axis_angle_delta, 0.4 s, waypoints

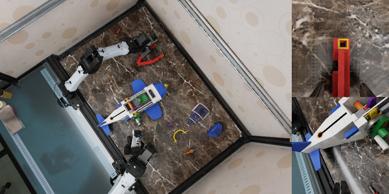R 156 -144 173, 5 74 -68, 75 -48 -46, 3. L 580 263 23, 46 -1 -89, -1 -100 0, 45. Camera 262 -157 1346, 9 12 -99, 81 -59 0

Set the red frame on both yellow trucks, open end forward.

right rotation: 0.25 -0.96 -0.09 0.1; gripper: 0.2
left position: 0.0 0.0 -0.2; rotation: 0.08 0.98 0.21 0.2; gripper: 0.0
